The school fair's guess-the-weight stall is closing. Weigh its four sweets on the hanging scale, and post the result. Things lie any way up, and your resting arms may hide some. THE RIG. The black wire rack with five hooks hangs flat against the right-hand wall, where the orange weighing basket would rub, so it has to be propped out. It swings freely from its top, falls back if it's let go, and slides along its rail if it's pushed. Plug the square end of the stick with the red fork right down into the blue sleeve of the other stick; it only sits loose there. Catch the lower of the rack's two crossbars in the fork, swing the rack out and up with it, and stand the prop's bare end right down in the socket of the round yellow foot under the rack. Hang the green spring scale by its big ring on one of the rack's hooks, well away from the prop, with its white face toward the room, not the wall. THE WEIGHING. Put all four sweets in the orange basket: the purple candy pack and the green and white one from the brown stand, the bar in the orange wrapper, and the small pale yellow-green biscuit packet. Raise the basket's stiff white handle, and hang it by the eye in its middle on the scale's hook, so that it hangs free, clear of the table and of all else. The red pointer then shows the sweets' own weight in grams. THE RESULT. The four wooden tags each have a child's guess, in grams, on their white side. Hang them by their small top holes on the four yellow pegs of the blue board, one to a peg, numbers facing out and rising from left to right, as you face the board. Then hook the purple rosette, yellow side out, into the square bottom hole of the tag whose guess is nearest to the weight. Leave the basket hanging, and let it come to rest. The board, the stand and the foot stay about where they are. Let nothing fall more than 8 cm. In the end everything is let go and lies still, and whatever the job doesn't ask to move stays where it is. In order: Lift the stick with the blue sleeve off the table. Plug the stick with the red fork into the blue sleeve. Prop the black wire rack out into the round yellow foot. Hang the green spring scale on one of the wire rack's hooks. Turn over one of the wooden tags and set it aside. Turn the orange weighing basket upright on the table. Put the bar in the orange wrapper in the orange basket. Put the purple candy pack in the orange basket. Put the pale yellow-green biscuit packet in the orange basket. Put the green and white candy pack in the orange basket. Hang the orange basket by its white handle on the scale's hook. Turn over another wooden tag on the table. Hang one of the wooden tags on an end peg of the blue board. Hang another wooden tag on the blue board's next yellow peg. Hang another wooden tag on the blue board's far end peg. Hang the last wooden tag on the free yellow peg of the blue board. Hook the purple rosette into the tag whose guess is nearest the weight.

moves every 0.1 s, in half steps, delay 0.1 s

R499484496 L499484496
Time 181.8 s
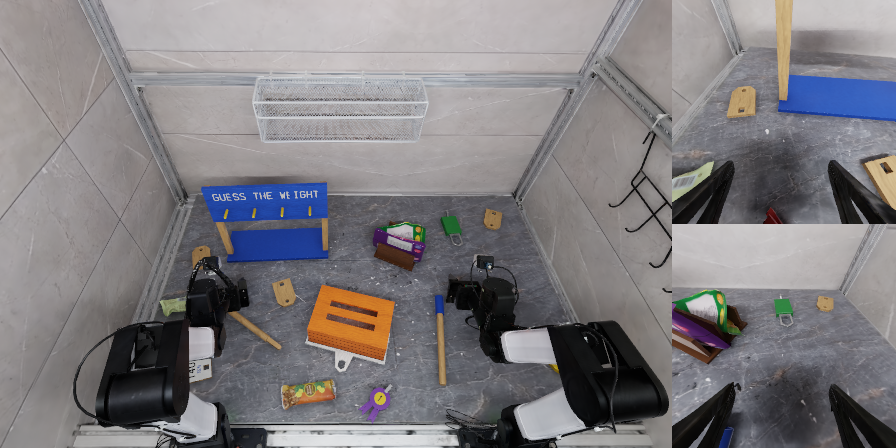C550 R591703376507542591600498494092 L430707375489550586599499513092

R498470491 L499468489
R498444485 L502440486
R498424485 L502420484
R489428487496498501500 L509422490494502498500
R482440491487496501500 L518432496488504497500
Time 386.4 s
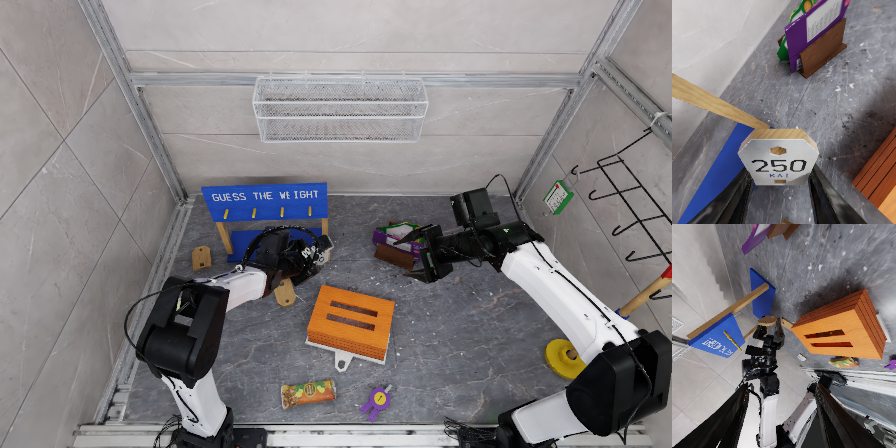C550 R538662363430566527528561425064 L489701387552564557548533419051

L419508468474482522490
L428504467476484521490
L423502461474484520490
L422500452472484521490
L427500454472484520490
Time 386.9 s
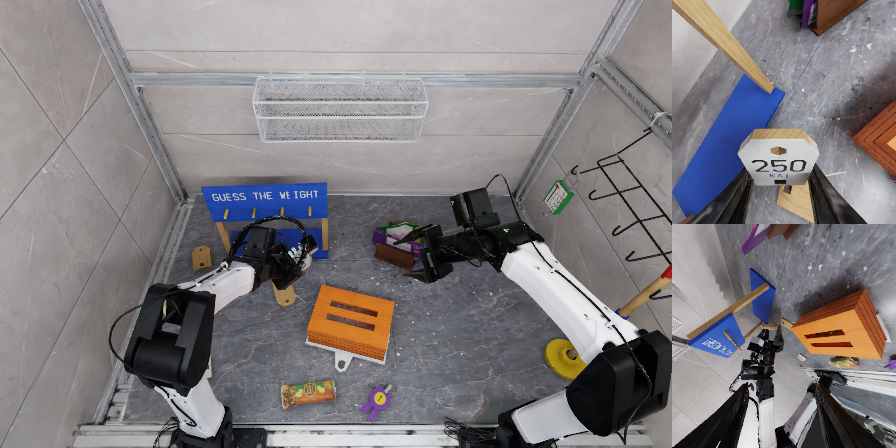C550 R538662363430566527528561425064 L476704382538578550553526420051

L426498445470484521490
L426498437468486520490
L428498435468486518490
L426494427468488520490
L428492421466488520490
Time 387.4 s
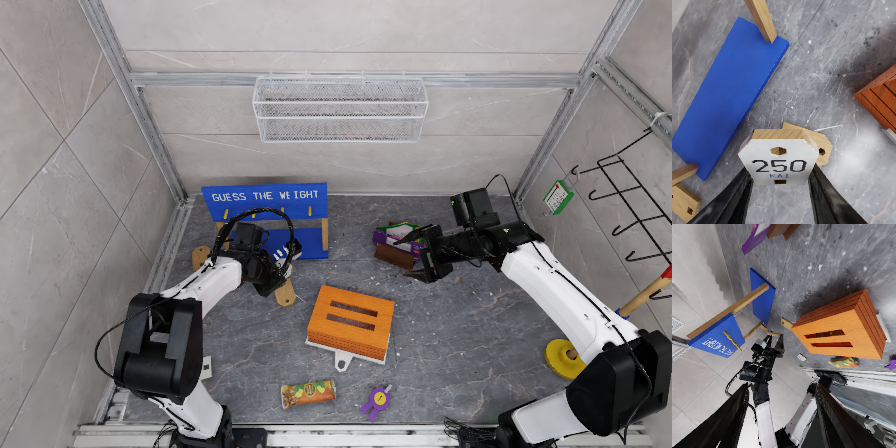C550 R538662363430566527528561425064 L463705374524589539559519421051

L431490418466488520490
L429490415461488521490
L429494409459488522490
L439494418461490521490
L436504423458490524490
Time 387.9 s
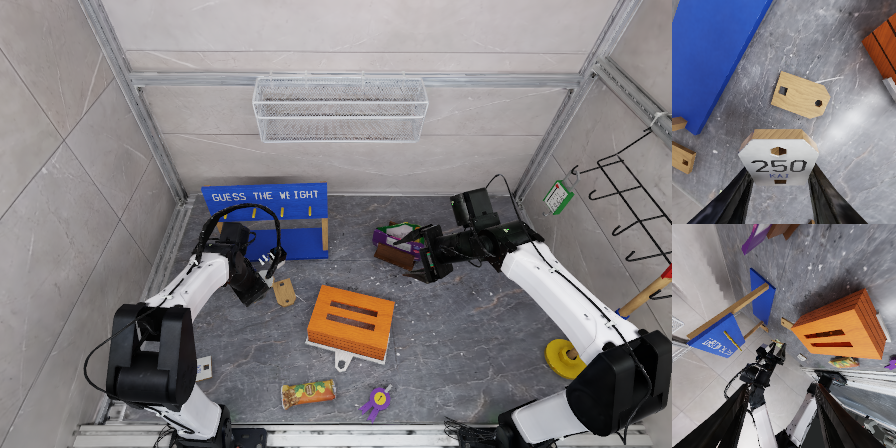C550 R538662363430566527528561425064 L451704363511597523563511424051

L432512430454490527490
L426526443450490532490
L425546449443490535490
L435560450446494531490
L442562454453496529490
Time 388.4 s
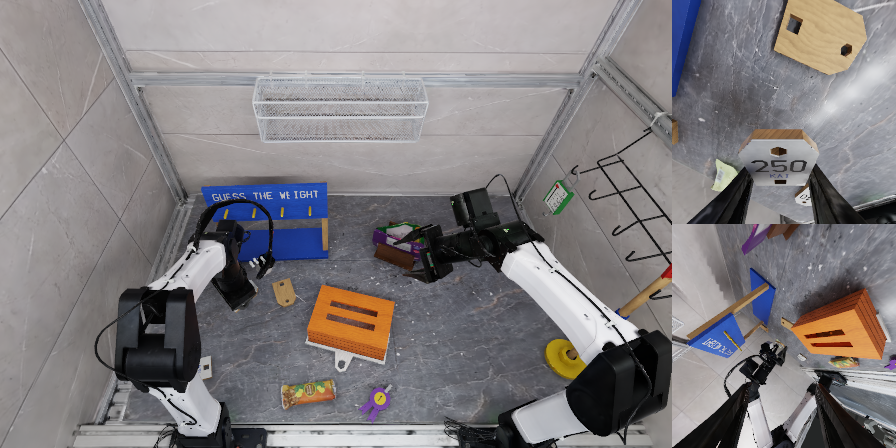C550 R538662363430566527528561425064 L440709359494600501566505425051

L460558456466498520490
L472552464476498512490
L483542469484498506490
L488540468486498505490
L489530462484498504490
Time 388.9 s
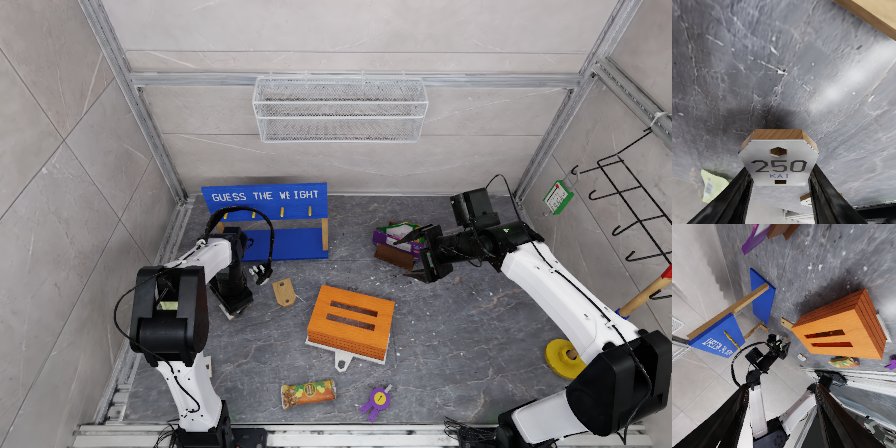C550 R538662363429565527527561425064 L436718358487599493567504425051

L489520462484498504490
L491514463484498504490
L492512461483498502490
L492512459483498502490
L493512457481500501490
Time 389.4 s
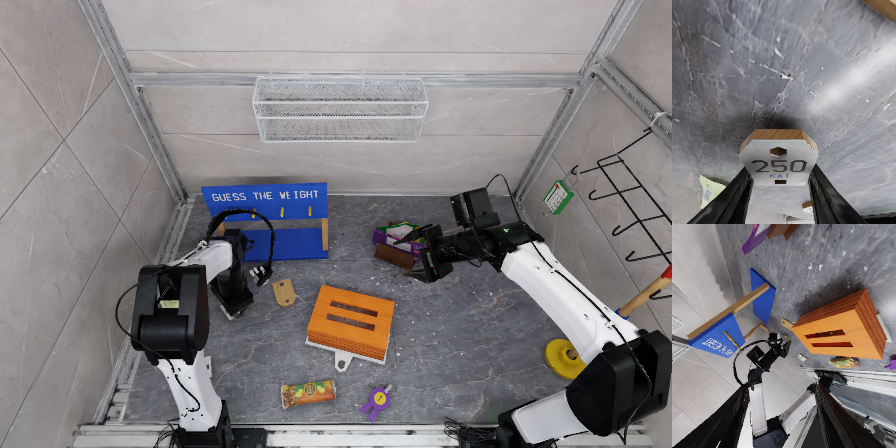C550 R538662363429565527527561425064 L436719359486599494567505426051

L494510459483500502490
L494506469485500502490
L496502482491500502514
L498500491496500501514
L499498498500500500513
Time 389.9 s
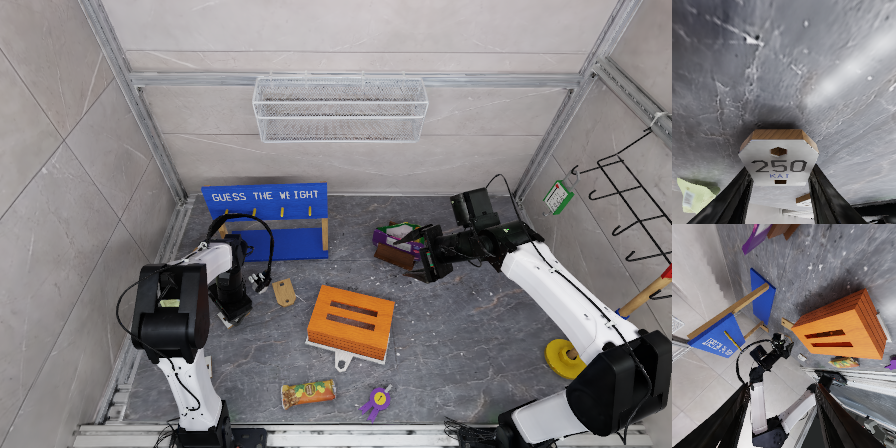C550 R538662363429565527527561425064 L435721354485598486567500426063

hold
hold
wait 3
L507474506
L513452507
L533432515502508499500
